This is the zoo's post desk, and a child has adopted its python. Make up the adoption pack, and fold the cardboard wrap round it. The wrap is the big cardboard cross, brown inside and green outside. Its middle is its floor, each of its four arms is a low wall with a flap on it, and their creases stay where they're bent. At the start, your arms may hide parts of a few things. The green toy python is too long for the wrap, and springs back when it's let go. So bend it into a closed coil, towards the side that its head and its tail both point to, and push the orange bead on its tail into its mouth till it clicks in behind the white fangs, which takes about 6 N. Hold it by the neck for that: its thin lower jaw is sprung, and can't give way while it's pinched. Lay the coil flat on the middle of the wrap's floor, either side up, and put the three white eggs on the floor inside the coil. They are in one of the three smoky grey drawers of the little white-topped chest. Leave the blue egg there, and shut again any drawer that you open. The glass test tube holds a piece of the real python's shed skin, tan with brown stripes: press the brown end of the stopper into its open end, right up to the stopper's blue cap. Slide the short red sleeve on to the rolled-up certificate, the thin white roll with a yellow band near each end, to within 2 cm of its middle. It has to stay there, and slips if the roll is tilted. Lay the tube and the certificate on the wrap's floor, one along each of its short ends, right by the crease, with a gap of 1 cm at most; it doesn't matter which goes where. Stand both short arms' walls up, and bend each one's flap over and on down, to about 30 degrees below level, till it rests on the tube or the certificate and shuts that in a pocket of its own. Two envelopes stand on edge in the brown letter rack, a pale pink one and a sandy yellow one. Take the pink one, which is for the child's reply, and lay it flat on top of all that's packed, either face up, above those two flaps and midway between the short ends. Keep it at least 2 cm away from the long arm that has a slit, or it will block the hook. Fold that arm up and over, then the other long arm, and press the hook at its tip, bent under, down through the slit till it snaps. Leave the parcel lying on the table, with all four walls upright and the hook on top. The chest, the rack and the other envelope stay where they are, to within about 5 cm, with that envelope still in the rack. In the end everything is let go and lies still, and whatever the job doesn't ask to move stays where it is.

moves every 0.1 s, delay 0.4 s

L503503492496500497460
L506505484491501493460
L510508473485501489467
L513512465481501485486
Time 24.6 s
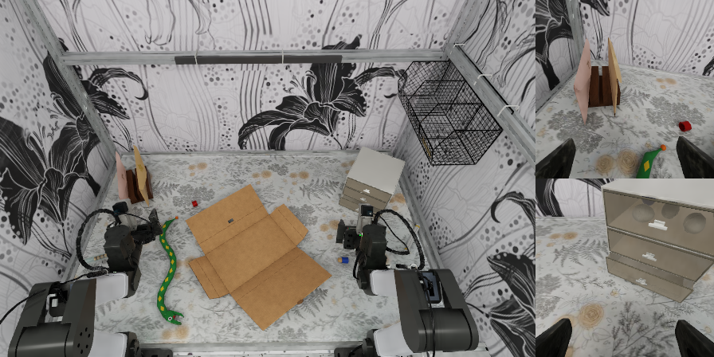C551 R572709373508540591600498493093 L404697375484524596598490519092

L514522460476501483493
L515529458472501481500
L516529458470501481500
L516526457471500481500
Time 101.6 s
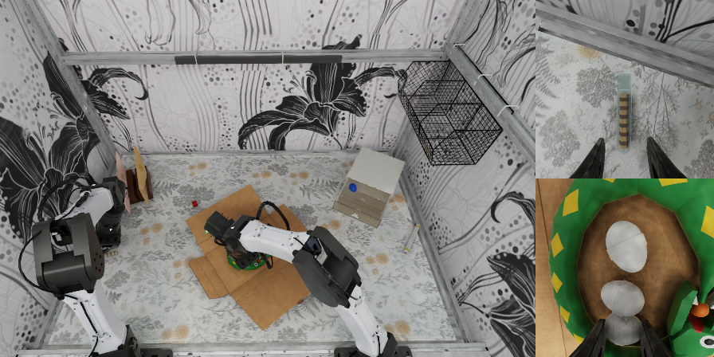C551 R481726353496597526561523424031 L374715355453587484465499594039

hold
hold
hold
hold
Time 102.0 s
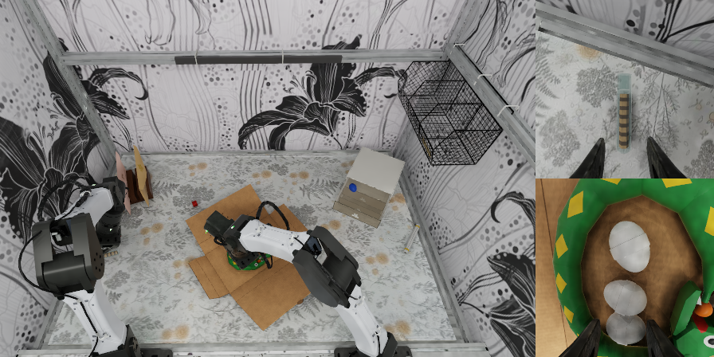C551 R480726353496596526561523424041 L374715355453587484465499594039

R500491499
R500483499
R500473499
R499464499
R518458501503498498500
R537454503507496494500
R557451505511494490500
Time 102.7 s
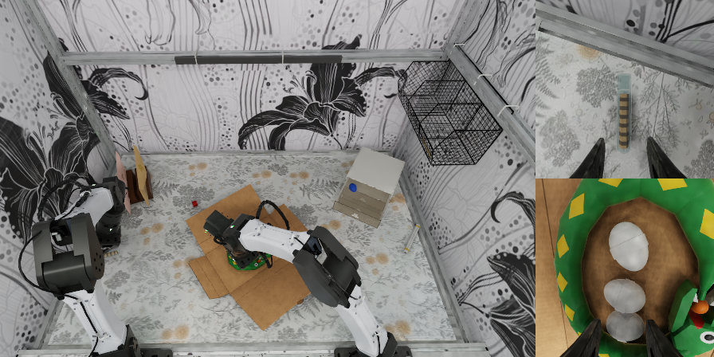C551 R480724353497597526561522424040 L374715355453587484465499594039

R568452509514493486500
R572456511515492484500
R571461511516491482500
R572465511516491481500
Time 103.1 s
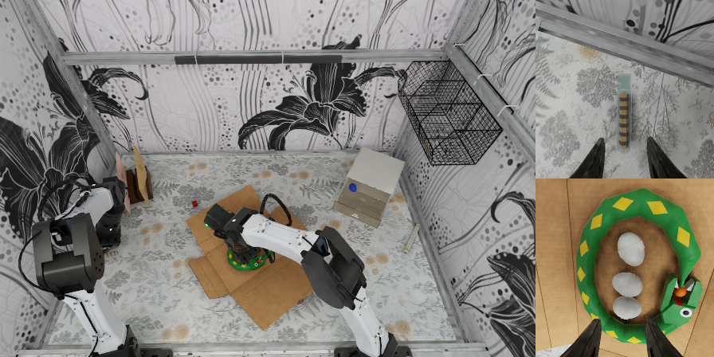C551 R487715353499596528563522426040 L374715355453587484465499594039

R572465512516491480500
R571466514517491480500
R571468515517491480500
R571471516517491479500
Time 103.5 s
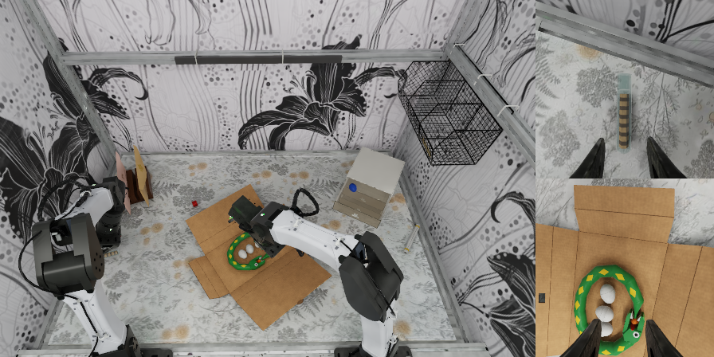C551 R509704356511591540571521432040 L374715355453587484465499594039

R571473516517491479500
R570475517517491478500
R569476518517491478500
R564484520517491479500
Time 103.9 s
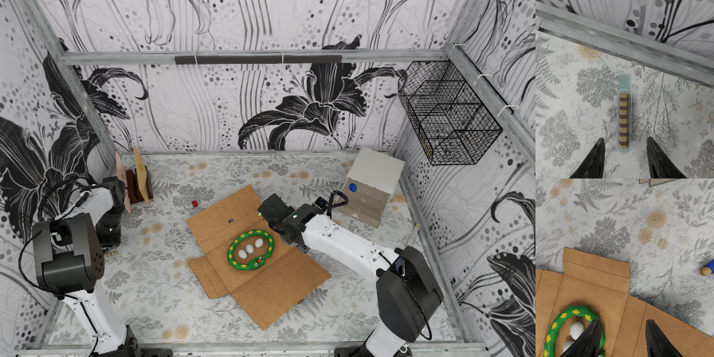C551 R532697358525582551578514439040 L374715355453587484465499594039

R559492523516492480500
R540501528513493485500
R522505533512494491500
R510497536511494496500
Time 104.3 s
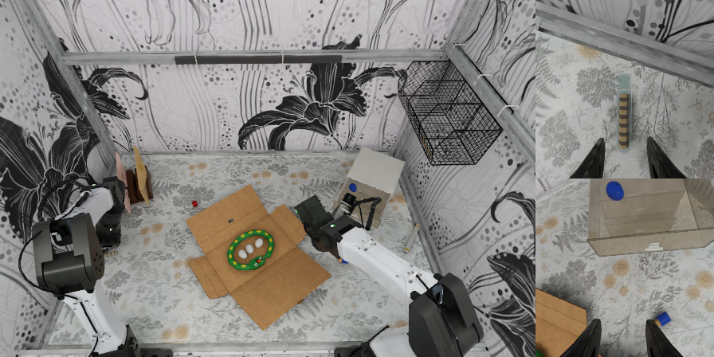C551 R556695361537570561583505445040 L374715355453587484465499594039

R507494535509495498500
R510489537508496500500
R513487541507496500500
R514484545508497501500
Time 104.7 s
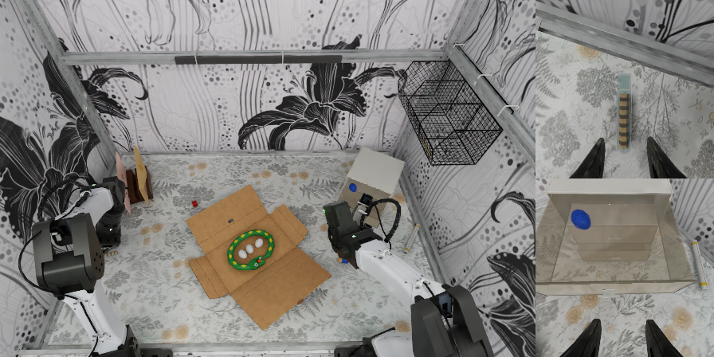C551 R568700367543562565585497448040 L374715355453587484465499594039

R515483547508497501500
R514483546508496501500
R514483546508496501500
R510483538508496501500
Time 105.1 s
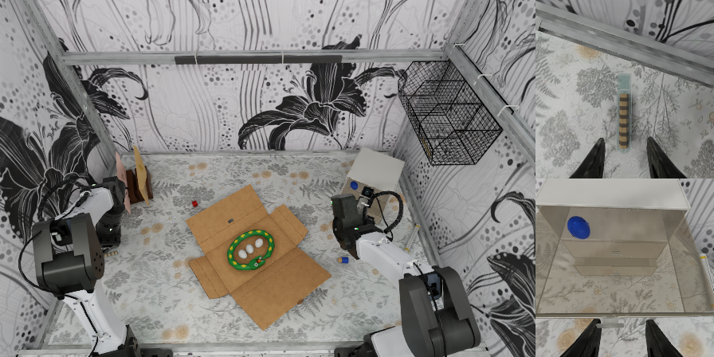C551 R574702376543562566585496448040 L374715355453587484465499594039

R506483532508496500500
R503483525508496500500
R502483524508497500500
R501484520508497501500
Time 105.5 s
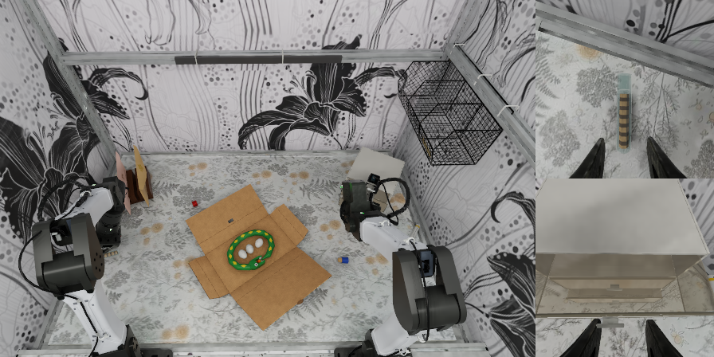C551 R581702387543562566585497448040 L374715355453587484465499594039

R500484516508498501500
R498484513508498501500
R498484512507498500500
R498484512507498500500
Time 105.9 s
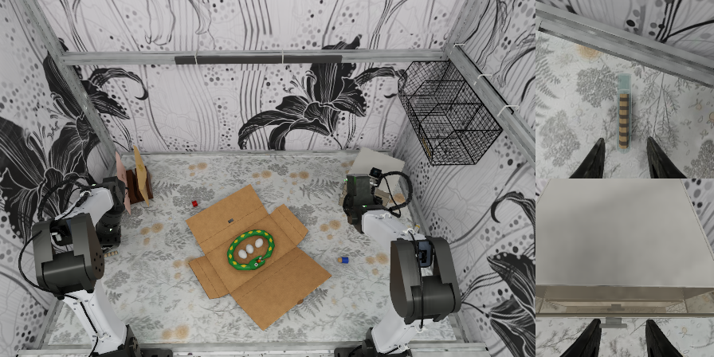C551 R582702391542562566586496449040 L374715355453587484465499594039

R498484512507498500500
R499485510507499500500
R499489507505499500500
R500493504503500500500
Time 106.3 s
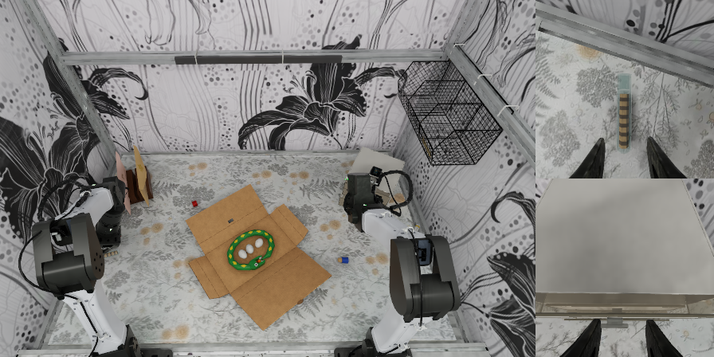C551 R582701392541562567586497450040 L374715355453587484465499594039

R500495502
R500497500
hold
hold
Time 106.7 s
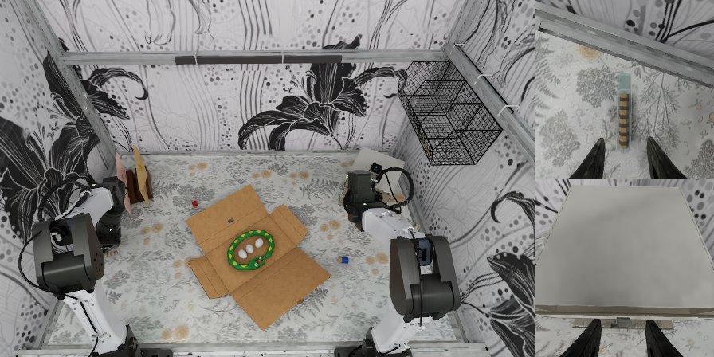C551 R582699394541558570587499451040 L374715355453587484465499594039

hold
R494491487
R487483476499499500500
R487483468493495497500
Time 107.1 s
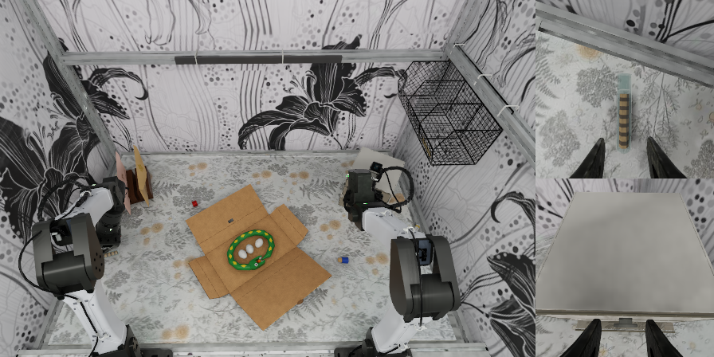C551 R582698395540558571587500451040 L374715355453587484465499594039

R486492464486491494500
R491509466479488492500
R493522468474485490500
R492522471474482490500
R491515474476480491500
R491509475478479492500
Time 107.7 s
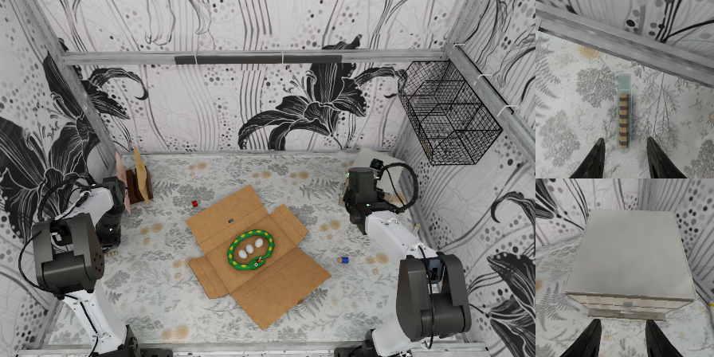C551 R578689388538558572590496456040 L374715355453587484465499594039

R491508476478478493500
R492509475478477493500
R493511474478477494500
R492512473479476494500
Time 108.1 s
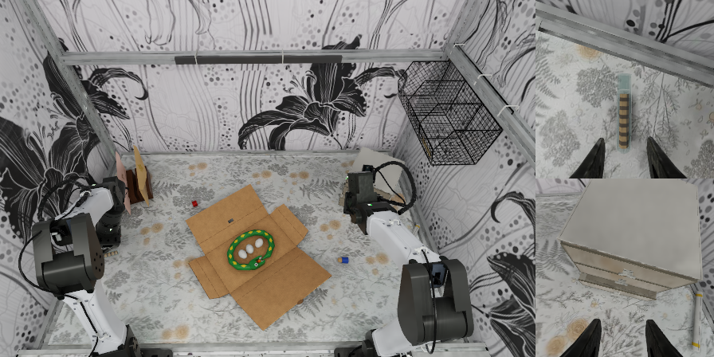C551 R576694382532570564595480475040 L374715355453587484465499594039

R491511472480475495500
R491511472481475495500
R491510473481474496500
R491510473482474497500
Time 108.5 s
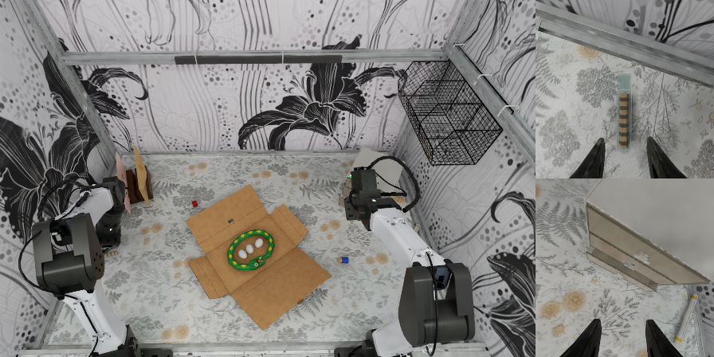C551 R574696378524579556596471500040 L374715355453587484465499594039

R490511473482473498500
R490513472482473498500
R489513472483472499500
R489514472483472500500
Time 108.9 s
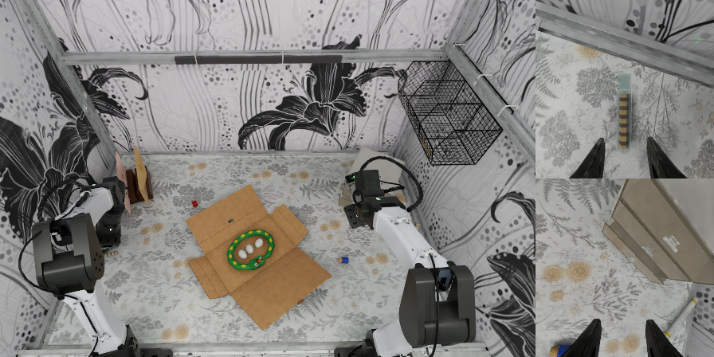C551 R573698373517586548591468526040 L374715355453587484465499594039

R489516471483472501500
R489517471483471502500
R489519471483471502500
R488520471484471503500
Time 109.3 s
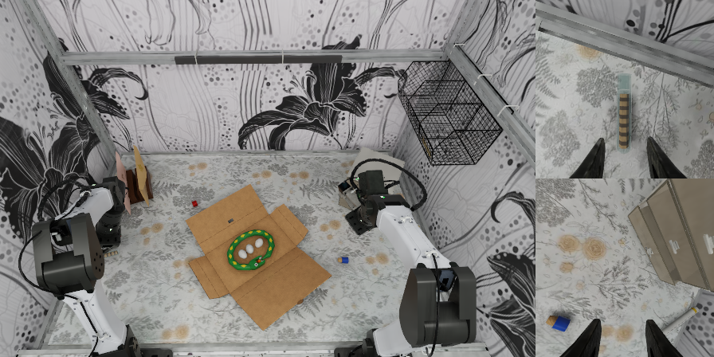C551 R572701368509591540580470551040 L374715355453587484465499594039

R487521470484470504500
R487521469484470505500
R487522467484470506500
R487522466484470507500
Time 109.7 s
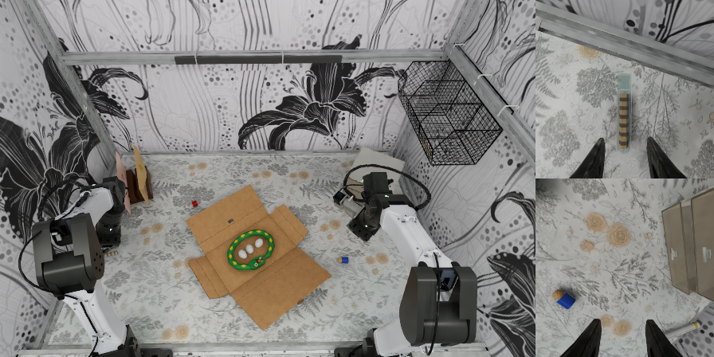C551 R570703363500595532564476573040 L374715355453587484465499594039

R486522465485470508500
R486522463485470509500
R485522462485470509500
R485521463486474509500
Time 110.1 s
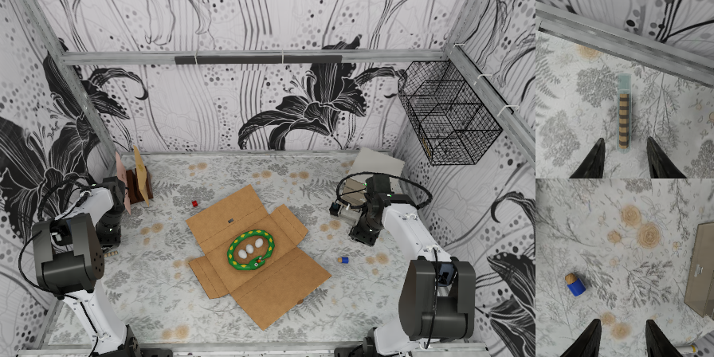C551 R569707360491597524542482589040 L374715355453587484465499594039

R486520464486478509500
R488516468487485508500
R490513471488491507500
R490511473488495506500
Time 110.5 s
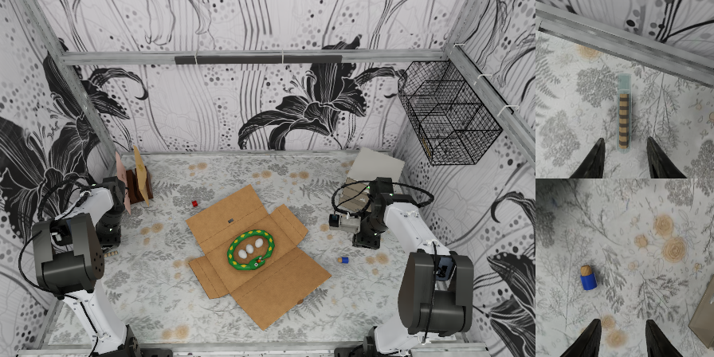C551 R568710356483597515517488598040 L374715355453587484465499594039

R491510473488498505500
R491510474488499505500
R491510474488499505500
R493509477489499504500
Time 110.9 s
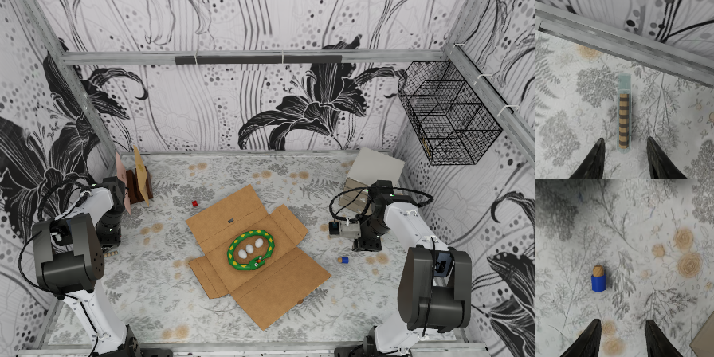C551 R567712355479597512506489599040 L374715355453587484465499594039

R495505483492500503500
R497502490496500501500
R499500495
hold
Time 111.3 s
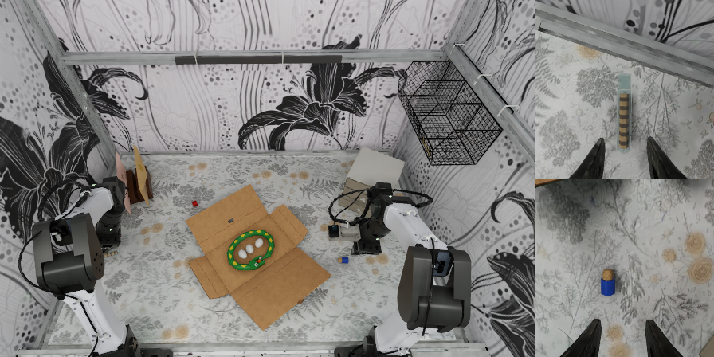C551 R565714351476597506505495600040 L374715355453587484465499594039

hold
R500499501
R500499501
R501499501
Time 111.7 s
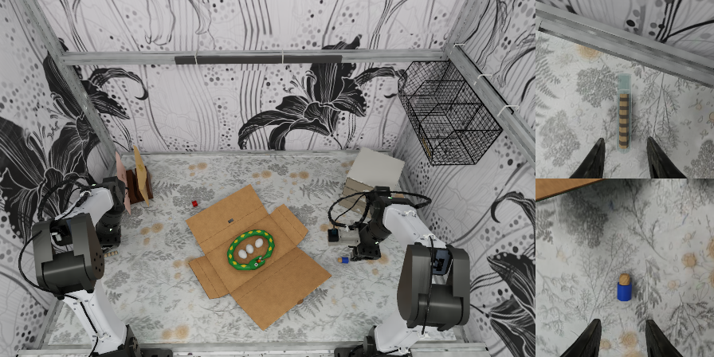C551 R565714348475597501505500600040 L374715355453587484465499594039

R501498502
R501498502
R501498502
R501498502
R501498502
R501499502
R501499502
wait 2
R500511501500500500492 L496510498500501500493
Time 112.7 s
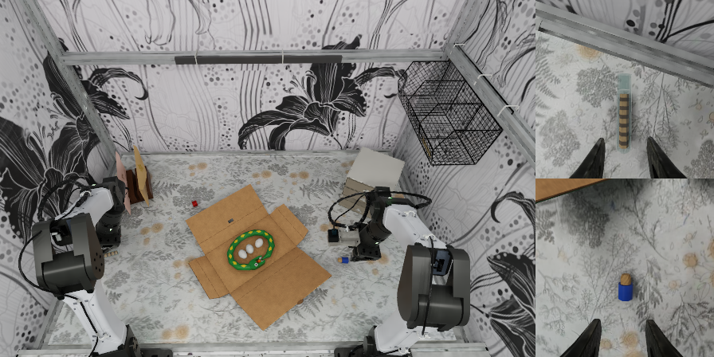C551 R565714348475597502505500600040 L374715355453587484465499594039

R499520501500500500492 L492518496500501500493
R499525500 L491523495
R498525501 L490522497
R498523502 L491520501
R497522502 L492520501
R497518501 L493519500
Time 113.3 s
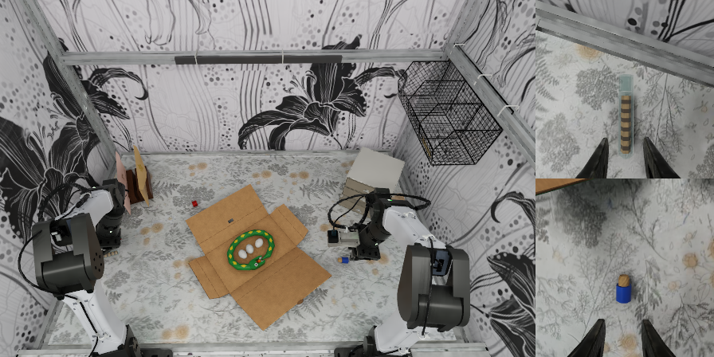C551 R565717348475597503505498600033 L373718353453587483465500594033

R496516500 L494518499
R496515499 L495517499
R496516498 L495517499
R496517498497499500500 L495517498
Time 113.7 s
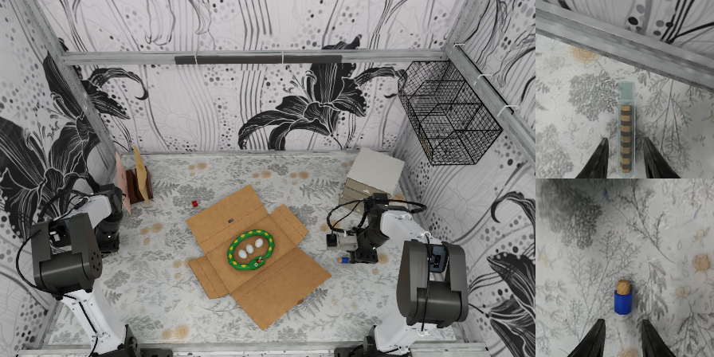C551 R565722348475597504506498600033 L371722353453587485465498594033

R496517498497499500500 L495516497
R496514497497499500500 L496514497
R497511497497499500500 L498511497
R498508497 L498510498
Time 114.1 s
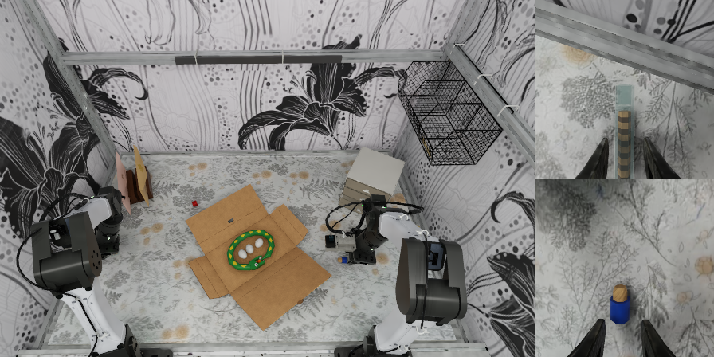C551 R564724349475597505506497600033 L370724353453587485466497594033

R498508496497499500500 L499509497
R498508496497499500500 L499509497
R498508496497499500500 L499509497
R498507496497499500500 L499508497
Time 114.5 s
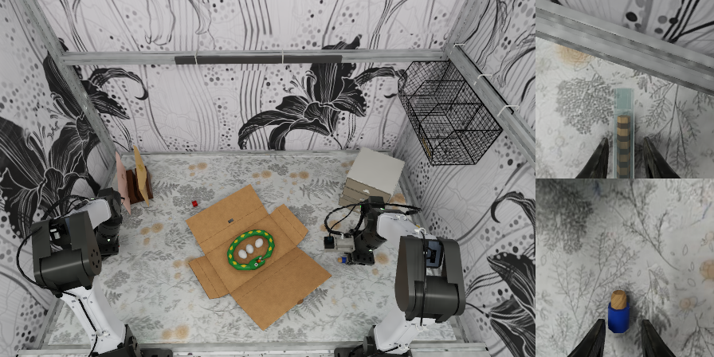C551 R564726349475597505506497600033 L369726353453587486466497594033

R499505497 L499505498
R500502498
hold
hold
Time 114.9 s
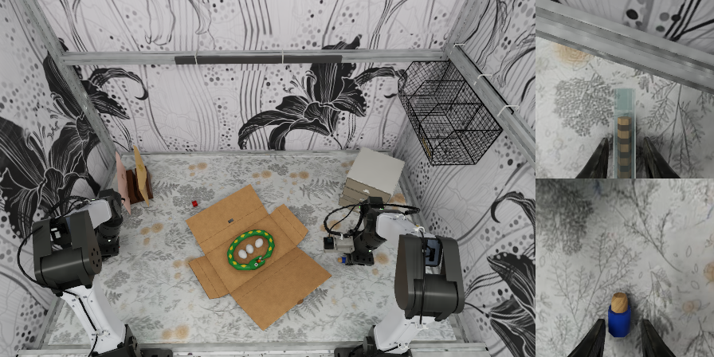C551 R563727349475597503505499600033 L369728353453587484466499594033

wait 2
R500500500500500500467 L499500500500501500467
R500500500500500500467 L499500500500501500467
R500500500500500500484 L500500500500500500482
R500500500500500500484 L500500500500500500482
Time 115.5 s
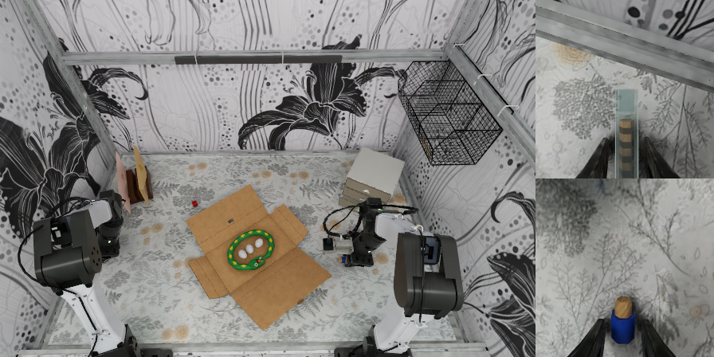C551 R563728348475597502505499600033 L369728353453587484466499594032

R500500500500500500484 L500500500500500500482
R500487500 L500487500
R500474500 L500473499
R494460501501497502490 L506460498499503498490
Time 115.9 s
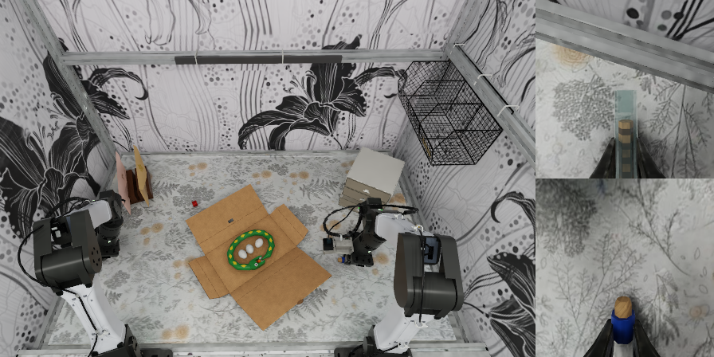C551 R563728348475597502505499600017 L369728353453587484467499594018

R488448504504494504490 L512448497500507496490
R474452503506488508490 L524449496500514492490
R462462499507484513490 L534458493499519488490
R454471497507481516490 L542470490497523486490
R451473499509480517490 L547478488496525484490
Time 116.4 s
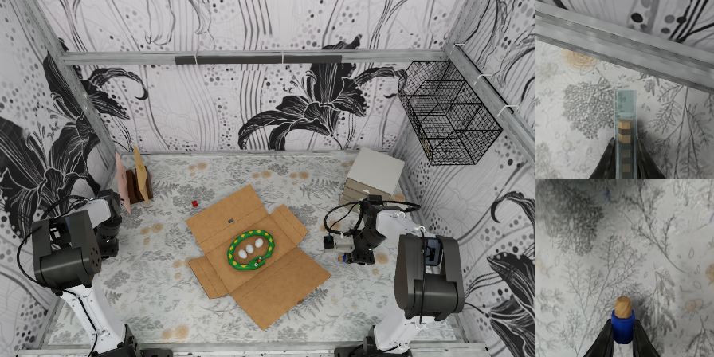C551 R563721349475597502503499600017 L369723351454587483468502595018

R450470503512479518490 L548481485496527484490
R450467507514479518490 L547480486497527484490
R450466509516480519490 L546479486498527485490
R450467511518481519490 L547480487499528485490
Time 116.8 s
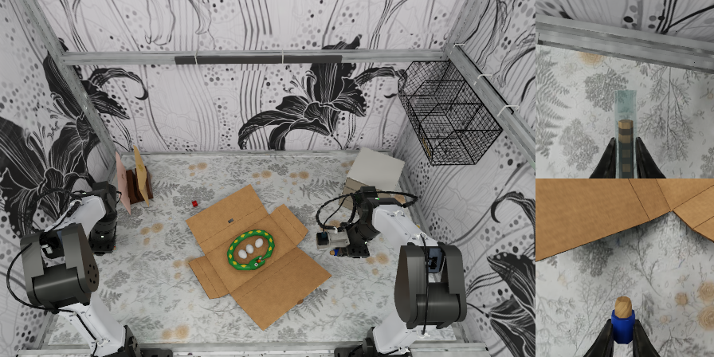C551 R551714348465594500486494599017 L377713349460591490486505599018

R450468510519481520490 L547481486500528485490
R450468511520481520490 L547481486501528485490
R449469511520482520490 L547481486502528486490
R449470510521482520490 L547481486502528486490
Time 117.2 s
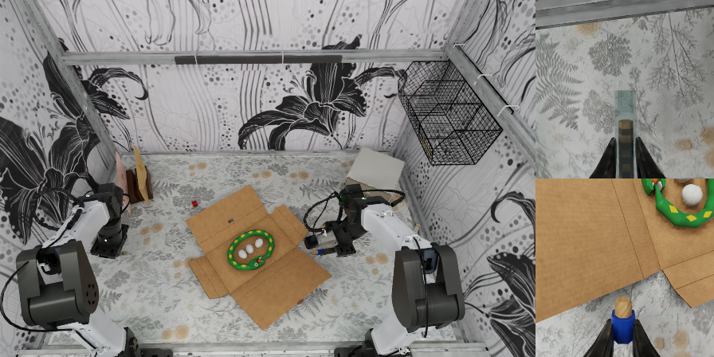C551 R537709348452588500468483593017 L389709345471596496512508599018

R449472510521483520490 L547482486503528487490
R450474509522483520490 L546483485504528487490
R451476508522484520490 L547484485505528488490
R450477508522484520490 L547485485506528488490
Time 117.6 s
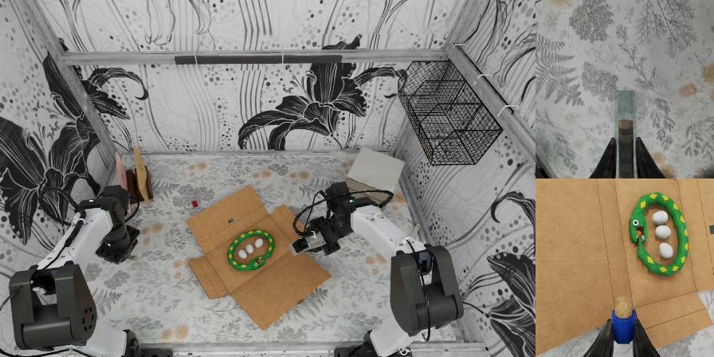C551 R523705350439580502455463582017 L401705342482598503538504592018

R450477509523485520490 L546486486507528488490
R450479510524485521490 L546487486507528488490
R450482510524486520490 L546487487508528489490
R451484510524487520490 L546487488510528489490
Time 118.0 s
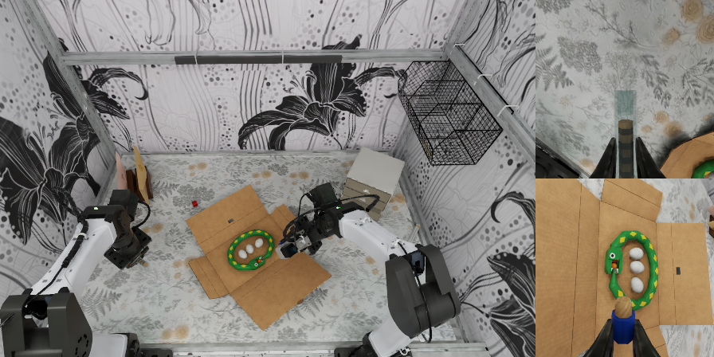C551 R509702350428569504450444566017 L413702338493599510561496579018

R450481510525488520490 L546488488511528489490
R450479510526489520490 L545488490513527489490
R451478508525490520490 L546488492514527490490
R452477505525491520490 L546488493515526490490
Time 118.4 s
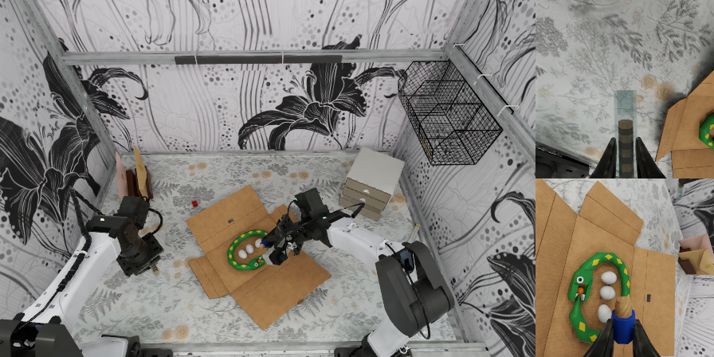C551 R495701351418557506451426546017 L425700333505599515580487559018

R462478495519494516490 L547487493516526490490
R472478487514496513490 L546487494516525490490
R484479492509499509490 L547486494517525490490
R491480500507501507490 L547485495518525490490
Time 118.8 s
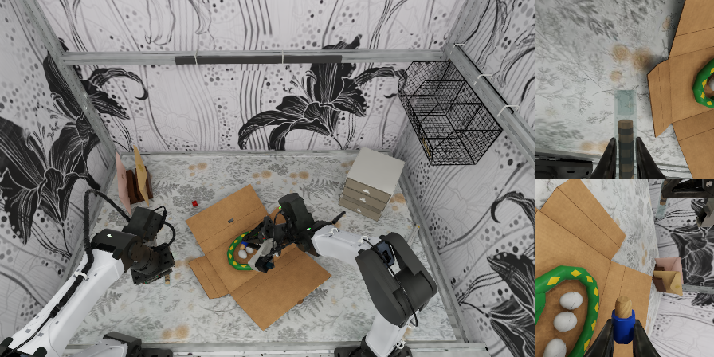C551 R481701351410544506459412523017 L436700328516597520591478535018

R495478507506502506490 L547485494519524490490
R497480507505502506490 L547483495520524489490
R497481506505502505490 L546482498521522490490
R497481505505501505490 L546481502522521490490
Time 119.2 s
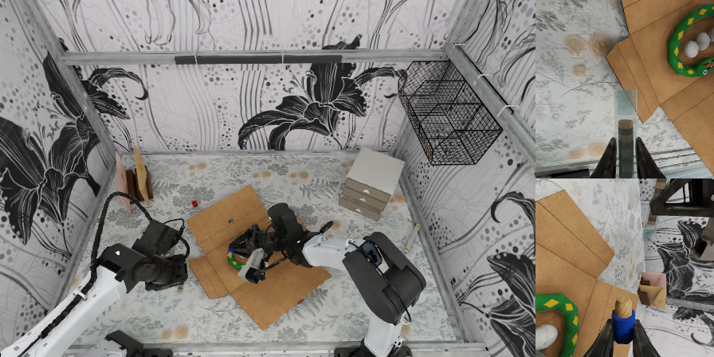C551 R474700346408538504463408515017 L448700324526593526596472508018

R498484504504501504490 L539481515518515491490
R499486503503501504490 L533481527514509492490
R499490502502500502490 L524482525510505493490
R500496501 L519479519509504493490
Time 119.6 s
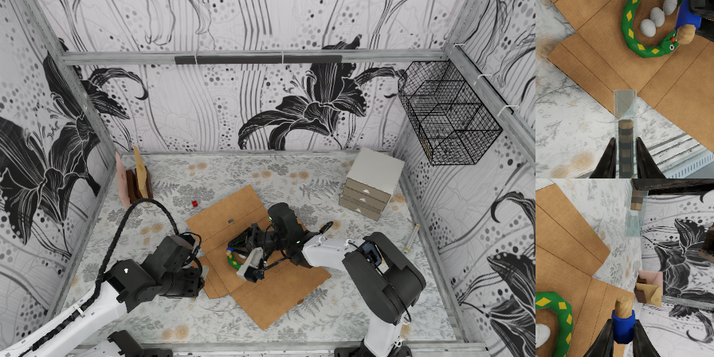C551 R474699347407536506465407514017 L460700320537588530593468480018

L517473512510504491490
L516472510509503491490
L515473509508503491490
L514474508508502491490
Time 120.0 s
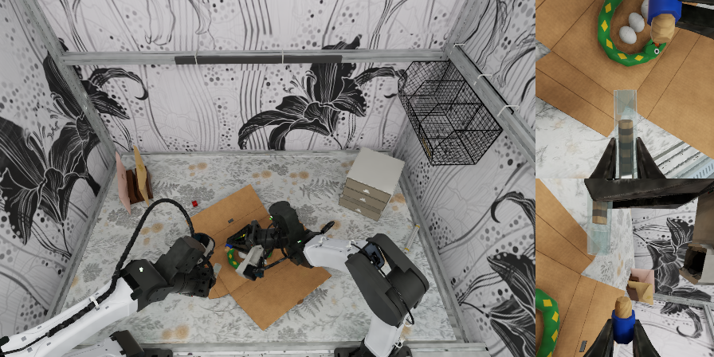C551 R474695348406533508468406511017 L464703324538587531592470473018

L513477507507502492490
L509484504504502494490
L506493501501502497490
L503499499
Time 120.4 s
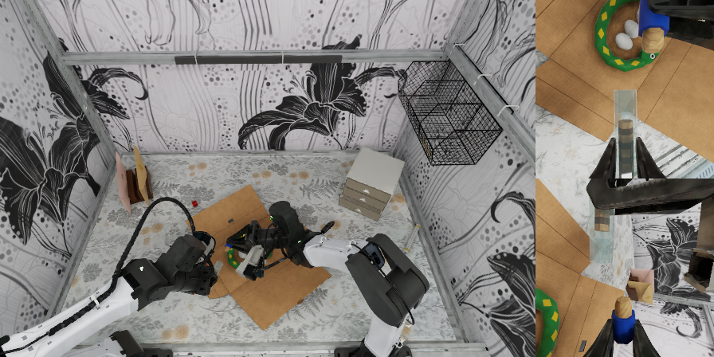C551 R474695348406533508468406511017 L466700326541584535590468471019

L500502498
L500502499
L499502499
L499502499
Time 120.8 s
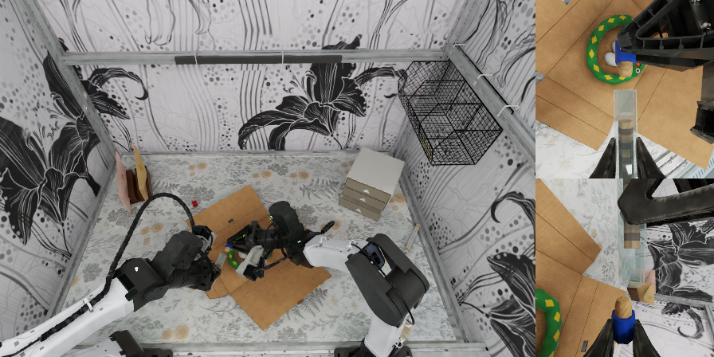C551 R474696348406534507467406512017 L468696327545581538588465468019

L499502500
L499502500
L499502500
L499502500
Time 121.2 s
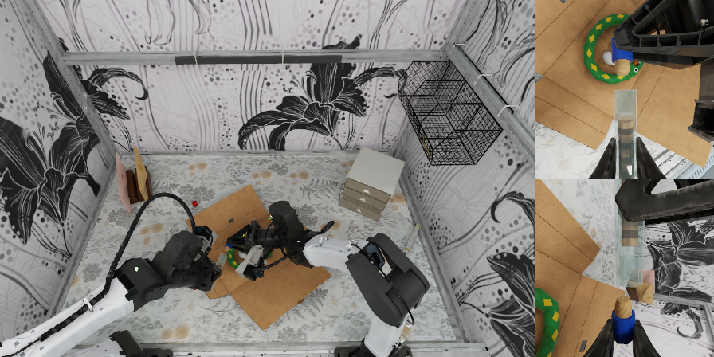C551 R474695348406533507467406511017 L468696327546581537588465468019

L499502500
L500503502
L501504505
L502504507
L502502505
L503499504
L503497502
L502498502
L502498501
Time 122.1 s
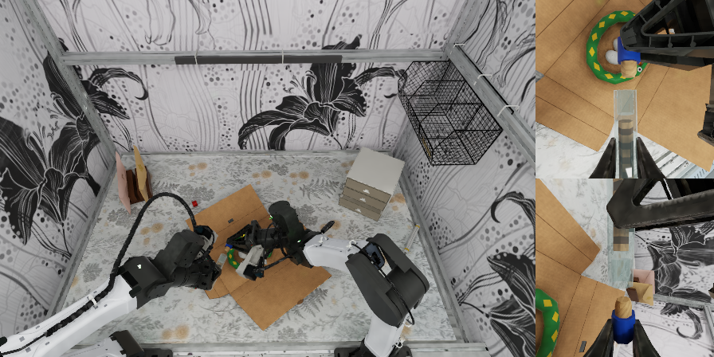C551 R473695348406533507467406511017 L468698328544582536589466469019

L502498501
L501498501
hold
hold
hold
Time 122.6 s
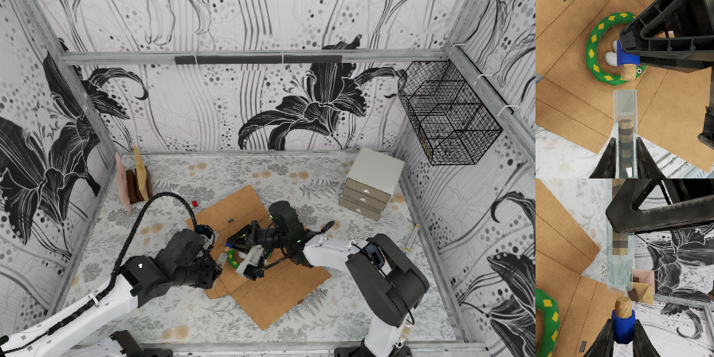C551 R473695348406533507467406511017 L468697328545581537588465468019

L501498501
L502497501
L502497502
L502498502
L501500502
L501501503
L501500504
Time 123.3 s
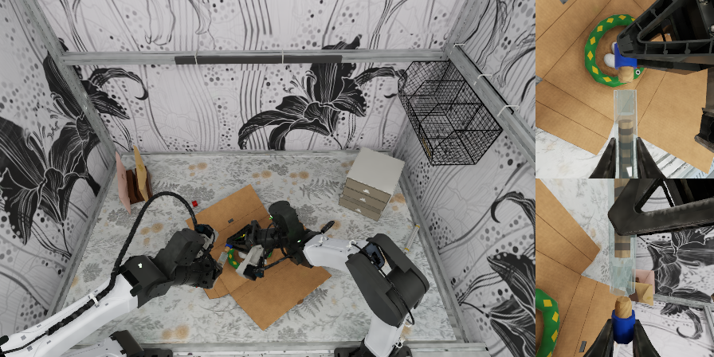C551 R473695348406533507467406511017 L469696329546581537588465468019

L502500505
L503499506
L503499507
L502499506
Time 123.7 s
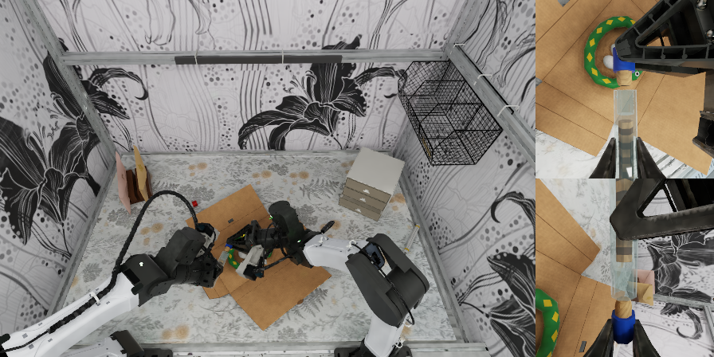C551 R473695348406533507467406511017 L469696329545581537588465468019

L502499503
hold
hold
hold
